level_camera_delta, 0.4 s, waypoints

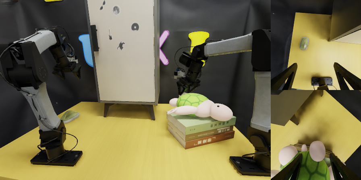R 278 219 712, -17 93 33, 88 0 47, 71. L -378 101 730, 3 87 49, 99 2 -10, 92. Camera 414, -1 26 97, 100 5 0

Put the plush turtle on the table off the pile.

R496523510497497498493 L500500500
